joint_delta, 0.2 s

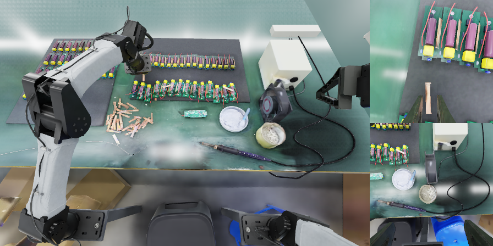R joints -14 77 98 -84 -6 -11, 272 -359 304, 45 0 -89, -2 -100 -1, 92. L joints -17 149 135 -50 -11 -22, 588 161 43, 48 6 -88, 13 -99 0, 20. Camera 81 -45 566, 43 2 -90, 2 -100 -1

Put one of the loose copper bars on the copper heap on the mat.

L504486452521503503499
